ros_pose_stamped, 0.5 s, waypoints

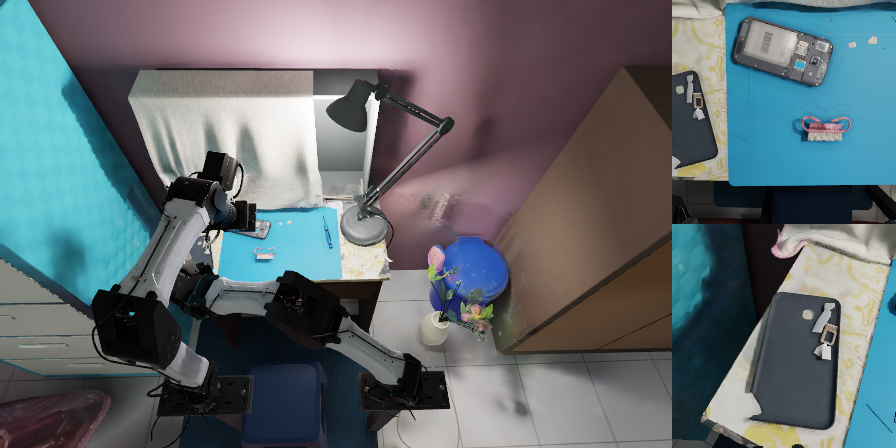R 291 293 80, 72 31 -61, 41 -91 2, 14. L 346 171 214, 38 0 -93, 1 -100 0, 85. Camera -168 -46 977, 55 -3 -83, -3 -100 2
right_pose: {position: {x: 0.2907, y: 0.2933, z: 0.0795}, orientation: {x: -0.878, y: -0.191, z: -0.431, w: 0.084}}
right_gripper: {position: 0.0143}
left_pose: {position: {x: 0.3458, y: 0.1708, z: 0.2138}, orientation: {x: -0.982, y: -0.003, z: -0.191, w: 0.001}}
left_gripper: {position: 0.0849}

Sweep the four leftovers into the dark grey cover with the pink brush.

right_pose: {position: {x: 0.2909, y: 0.2950, z: 0.1041}, orientation: {x: -0.871, y: -0.191, z: -0.442, w: 0.100}}
right_gripper: {position: 0.0149}
left_pose: {position: {x: 0.3457, y: 0.1707, z: 0.2142}, orientation: {x: -0.982, y: -0.001, z: -0.190, w: 0.000}}
left_gripper: {position: 0.0858}
